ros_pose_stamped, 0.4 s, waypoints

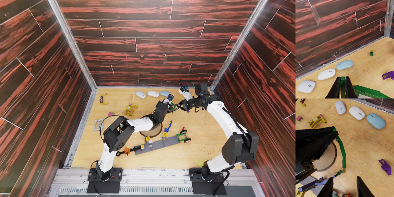R 379 -170 224, 41 50 -76, 59 -78 -20, 41. L 435 -85 208, 92 -36 -15, -39 -88 -26, 7. Camera -114 51 911, 62 0 -78, 0 -100 0
right_pose: {position: {x: 0.3794, y: -0.1704, z: 0.2244}, orientation: {x: -0.899, y: -0.265, z: -0.288, w: 0.196}}
right_gripper: {position: 0.0406}
left_pose: {position: {x: 0.4352, y: -0.0854, z: 0.2080}, orientation: {x: 0.718, y: -0.239, z: 0.653, w: 0.033}}
left_gripper: {position: 0.0074}

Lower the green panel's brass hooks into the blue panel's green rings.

right_pose: {position: {x: 0.3794, y: -0.1705, z: 0.2244}, orientation: {x: -0.900, y: -0.266, z: -0.285, w: 0.197}}
right_gripper: {position: 0.0396}
left_pose: {position: {x: 0.4348, y: -0.0893, z: 0.2235}, orientation: {x: 0.700, y: -0.221, z: 0.677, w: 0.049}}
left_gripper: {position: 0.0000}
